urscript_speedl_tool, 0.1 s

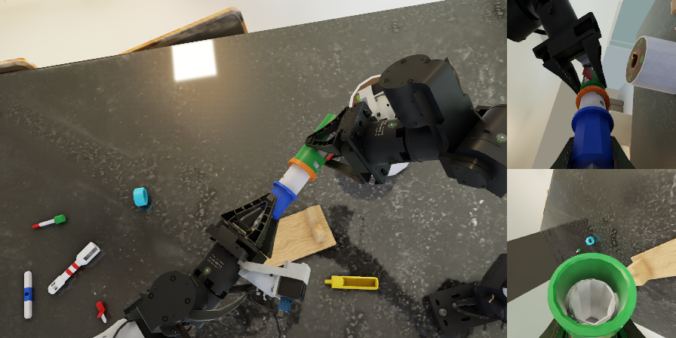R 49 580 269, -76 62 21, 53 77 -35, 40. L -23 593 190, 64 -8 77, 21 98 -7, 30. Camera 844, -8 92 38, 100 8 0

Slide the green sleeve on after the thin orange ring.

speedl(in_tool([-0.025, 0.001, 0.009, 0.00, 0.00, 0.00]), a=5) # right
rq_move(255) # right
speedl(in_tool([0.000, 0.000, 0.000, 0.00, 0.00, 0.00]), a=5) # left
rq_move(255) # left
